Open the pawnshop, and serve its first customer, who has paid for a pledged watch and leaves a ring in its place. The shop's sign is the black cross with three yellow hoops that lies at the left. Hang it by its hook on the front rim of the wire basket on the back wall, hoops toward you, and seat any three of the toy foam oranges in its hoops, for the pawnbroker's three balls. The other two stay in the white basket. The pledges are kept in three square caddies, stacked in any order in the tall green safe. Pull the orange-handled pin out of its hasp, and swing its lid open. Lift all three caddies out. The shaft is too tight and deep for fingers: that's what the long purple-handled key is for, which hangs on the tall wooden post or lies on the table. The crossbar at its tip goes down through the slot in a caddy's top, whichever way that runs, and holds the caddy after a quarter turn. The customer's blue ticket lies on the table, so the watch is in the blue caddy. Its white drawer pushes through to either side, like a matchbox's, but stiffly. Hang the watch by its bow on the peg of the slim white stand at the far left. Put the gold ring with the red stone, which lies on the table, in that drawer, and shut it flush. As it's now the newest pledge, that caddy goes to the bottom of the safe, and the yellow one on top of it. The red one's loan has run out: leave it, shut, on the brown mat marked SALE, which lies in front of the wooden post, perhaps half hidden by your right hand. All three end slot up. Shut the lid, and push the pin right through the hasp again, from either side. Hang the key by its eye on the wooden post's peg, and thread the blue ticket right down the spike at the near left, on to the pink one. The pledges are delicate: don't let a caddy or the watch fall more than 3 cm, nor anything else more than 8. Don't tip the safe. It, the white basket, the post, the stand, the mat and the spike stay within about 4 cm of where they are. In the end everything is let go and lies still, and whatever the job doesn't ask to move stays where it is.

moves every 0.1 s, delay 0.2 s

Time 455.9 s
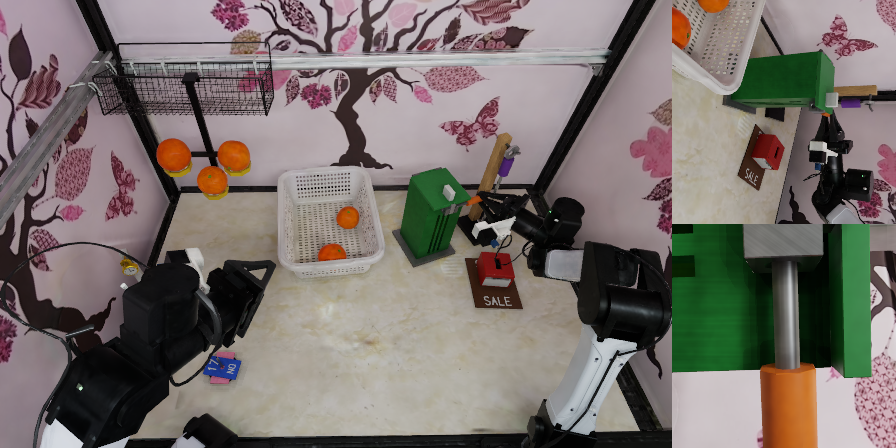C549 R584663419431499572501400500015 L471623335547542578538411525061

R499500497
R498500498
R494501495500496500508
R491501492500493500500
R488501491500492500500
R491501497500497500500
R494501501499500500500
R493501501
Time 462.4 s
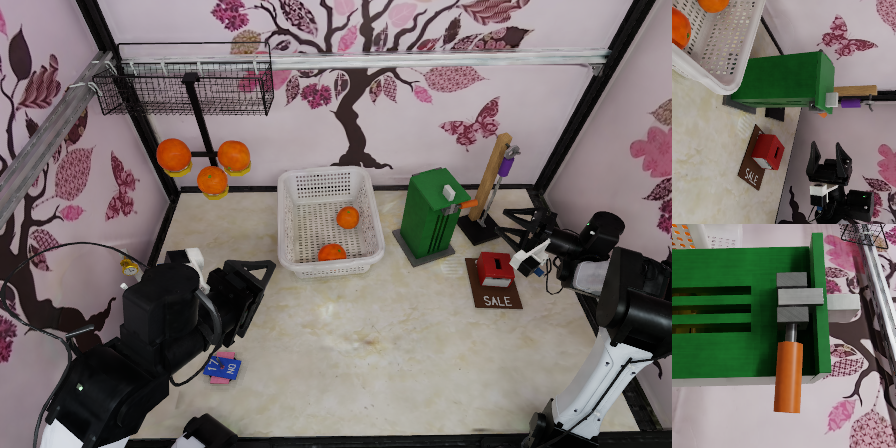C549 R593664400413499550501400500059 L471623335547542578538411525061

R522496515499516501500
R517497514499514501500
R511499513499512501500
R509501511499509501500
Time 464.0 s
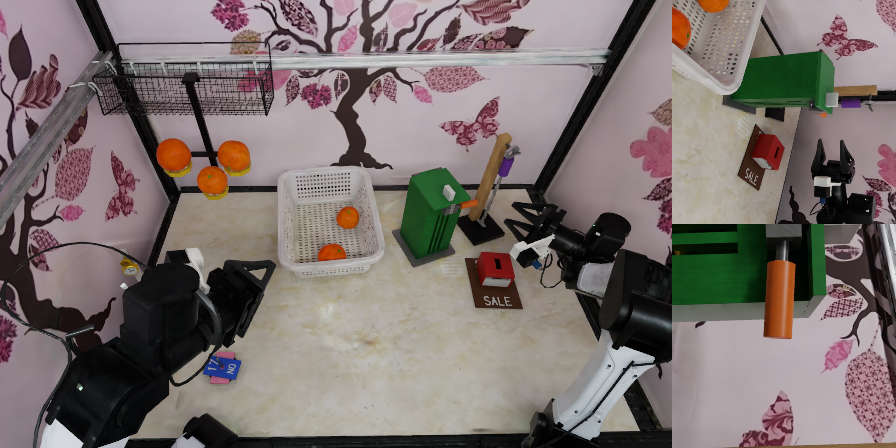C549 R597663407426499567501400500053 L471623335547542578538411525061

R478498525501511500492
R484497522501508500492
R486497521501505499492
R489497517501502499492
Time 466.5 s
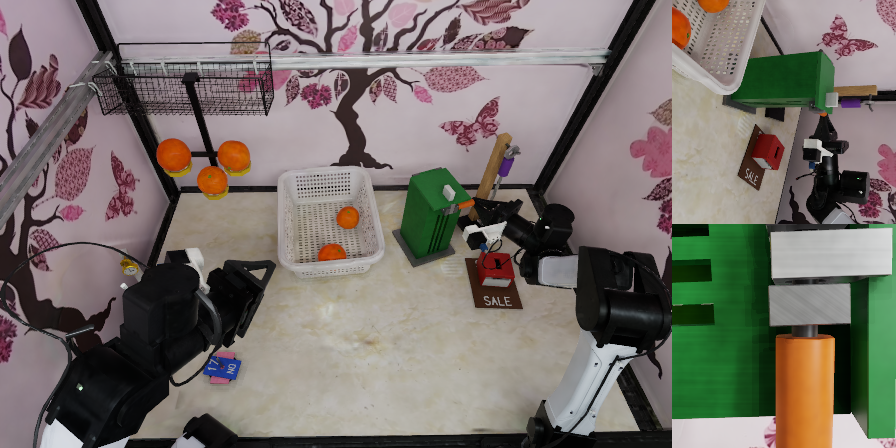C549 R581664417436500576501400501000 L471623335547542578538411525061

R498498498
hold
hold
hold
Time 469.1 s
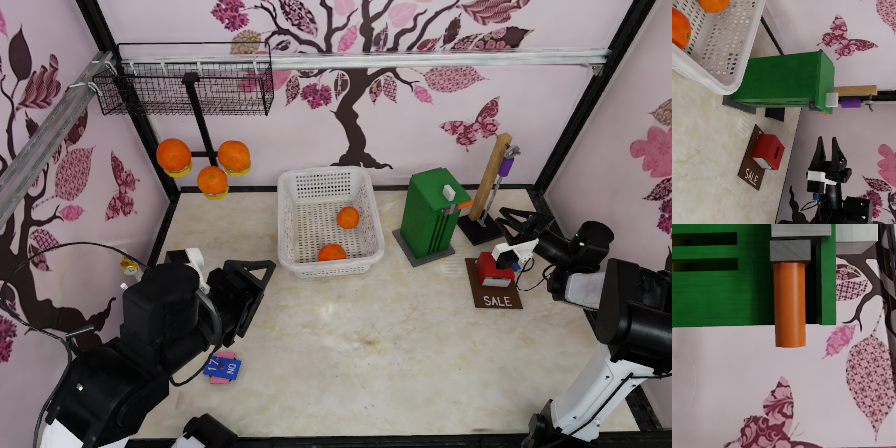C549 R594664404434499575500400499033 L471623335547542578538411525061

hold
hold
hold
R494501512499501500495
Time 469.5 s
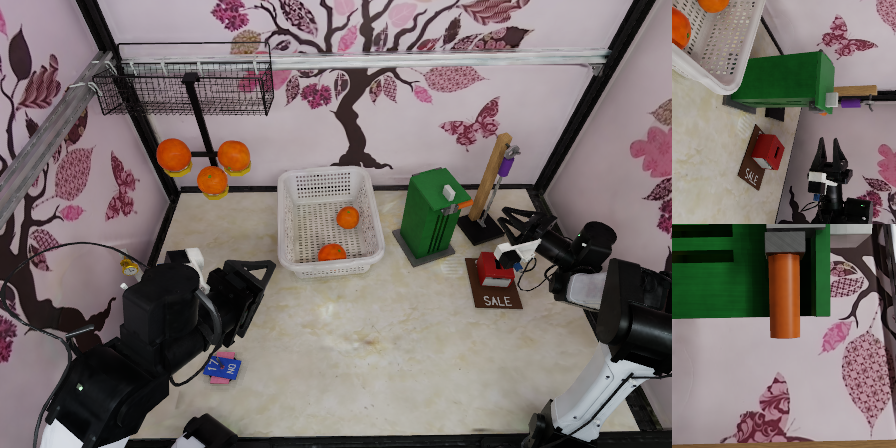C549 R594663404434499575501400499033 L471623335547542578538411525061

R488501523499502500495
R483501532499502500492
R480505537498501501492
R487510528496502501492
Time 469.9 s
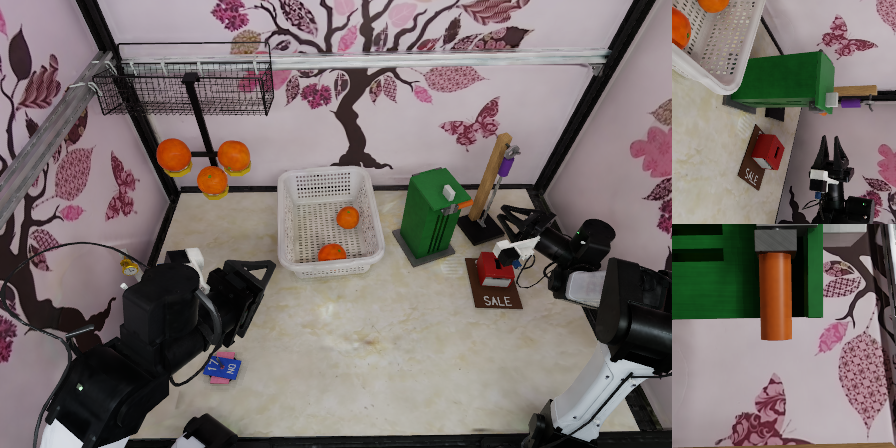C549 R592661408434497575500400497026 L471623335547542578538411525061

R489511525496502501492
R489509522496502501492
R489508520497502501492
R490509515497501501494
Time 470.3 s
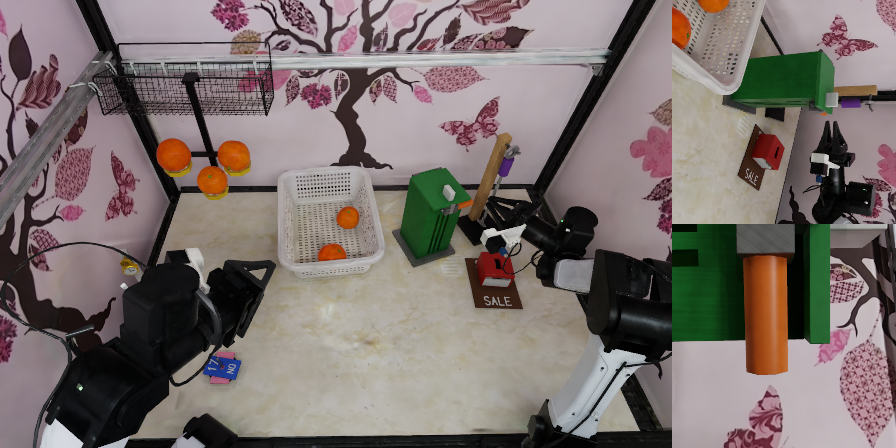C549 R588661414434498575500400497014 L471623335547542578538411525061

R494510511497501500495
R496509510497501500495
R496508509497501500495
R493509507
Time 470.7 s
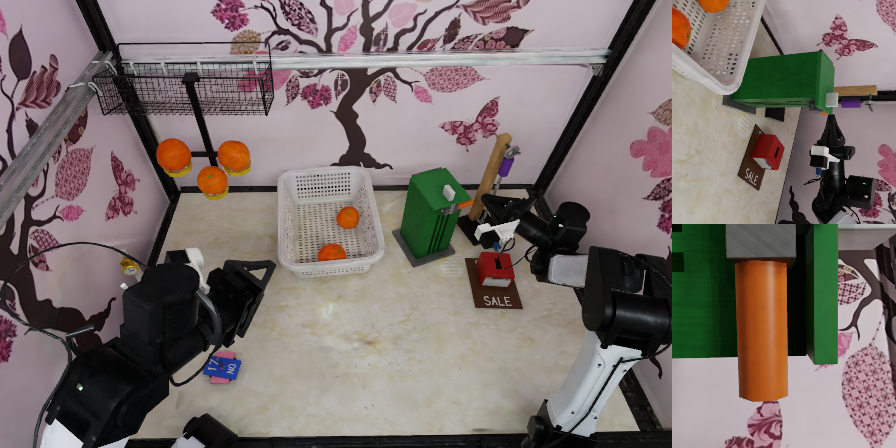C549 R586661416434498575501400498000 L471623335547542578538411525061

R491509505
R489508504
R488508503498501500506
R487508501
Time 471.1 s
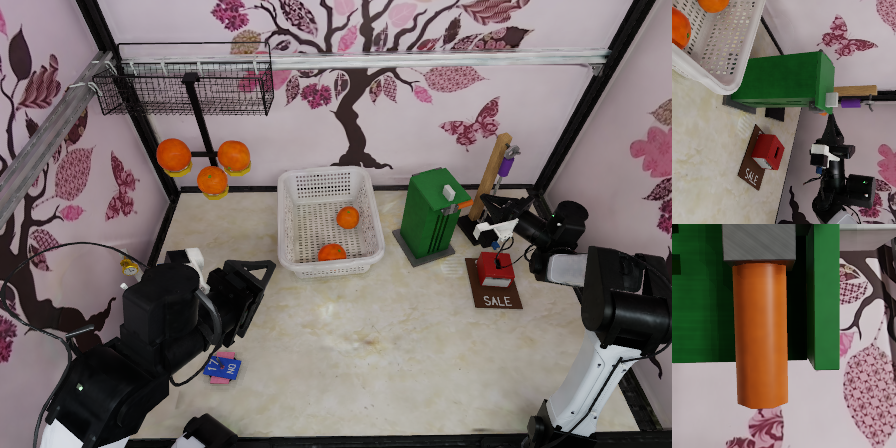C549 R585661417434498575501400498000 L471623335547542578538411525061

R487508500
R489508499
R490504499
R490502499
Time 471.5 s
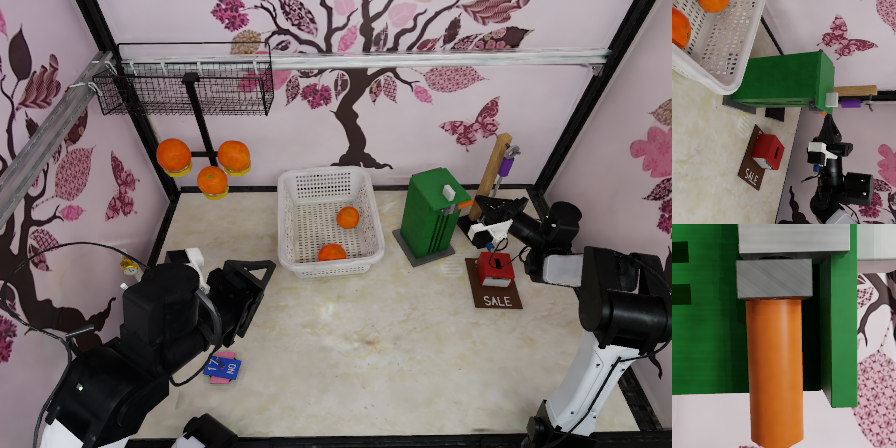C549 R582663417434499575501400500000 L471623335547542578538411525061

R489501498
R491499499
R493497499
R495495500
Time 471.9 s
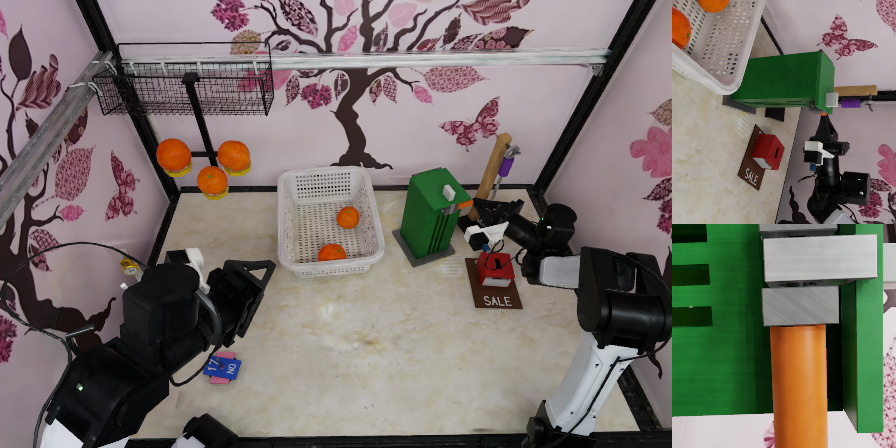C549 R580664416434500575502400501000 L471623335547542578538411525061

R495496500
R495496500
R495496500
R495496499
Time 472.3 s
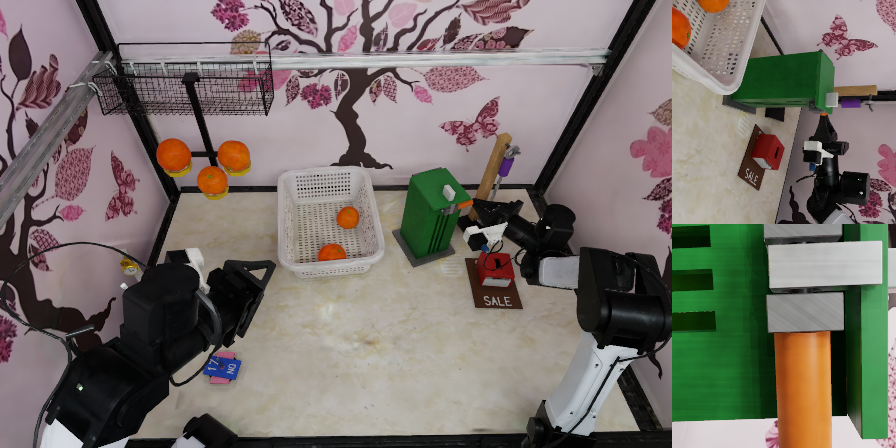C549 R580664416435500576501400501000 L471623335547542578538411525061

R497498499
R497499499
R498500499
R498500499
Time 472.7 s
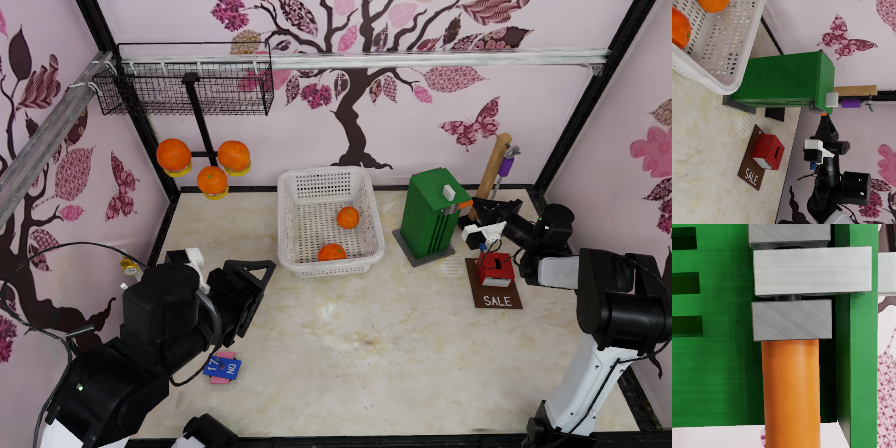C549 R580663416436499577501400500000 L471623335547542578538411525061

R498500499
R498500499
R498500499
R498500499
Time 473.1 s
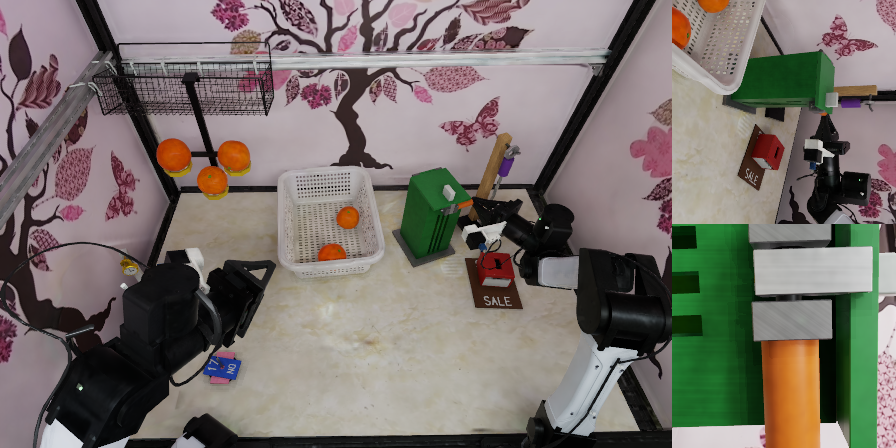C549 R580663416436499577501400500000 L471623335547542578538411525061

R498500499
R498500499
hold
R505500500500498500514
R513501501500498500506
R521500491500498500515
R527500484500498500511
R530500481500500500509
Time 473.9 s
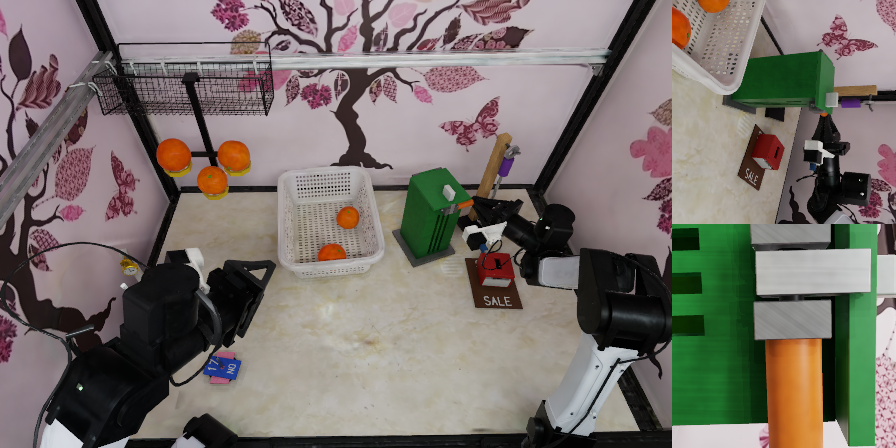C549 R580663415434499575501400500010 L471623335547542578538411525061

R529499481500501500515
R524498485501502500515
R521500488500502500508
R520502491
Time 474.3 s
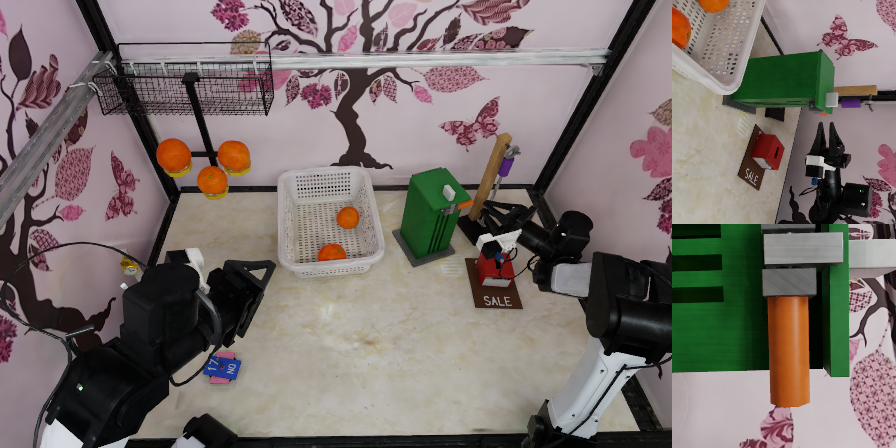C549 R587663409432499574501400499033 L471623335547542578538411525061

R519502493499503500500
R519501494499504500500
R518501495499504500500
R518502495499504501500
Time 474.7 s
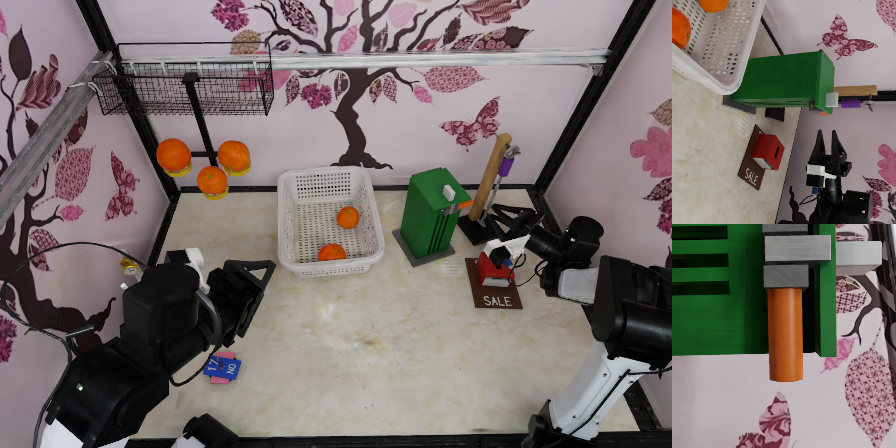C549 R589663406432499573500400499033 L471623335547542578538411525061

R518503496499504501500
R517503498498504501500
R515502500498504501500
R513501501498504501500
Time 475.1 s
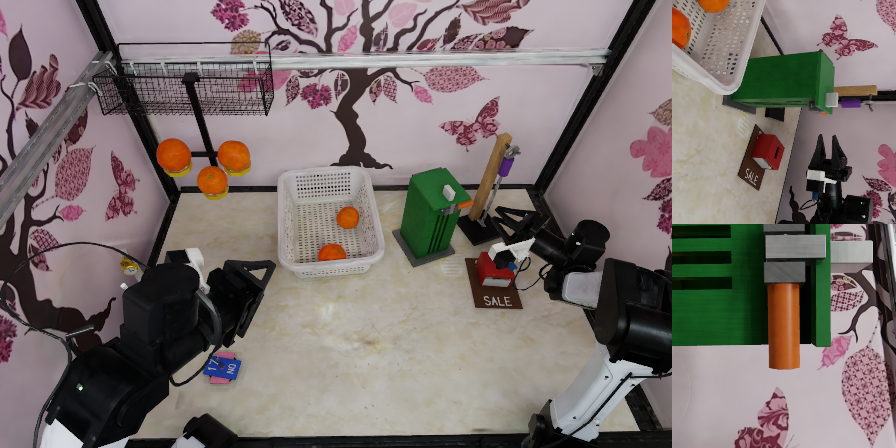C549 R591663404432499573500400498033 L471623335547542578538411525061

R513502502498504501500
R513503502498504501500
R513504502498504501500
R511504502498504501500
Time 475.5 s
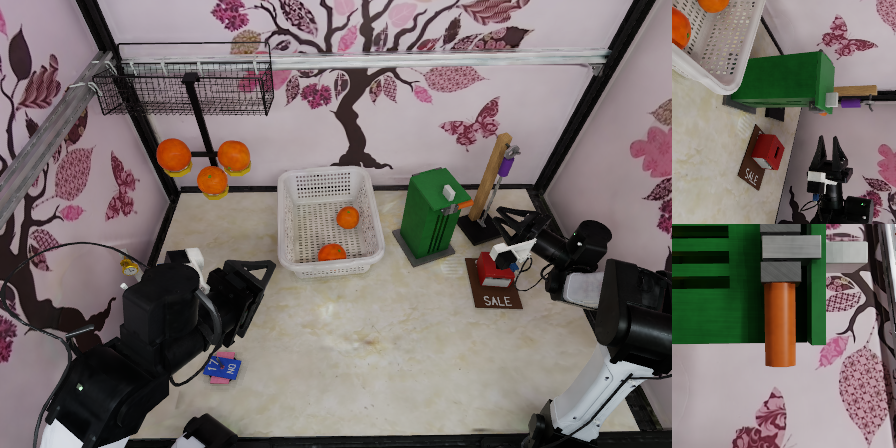C549 R591662404432499573500400498033 L471623335547542578538411525061

R507504502498503501500
R503503502498502501500
R502503501
R502503501
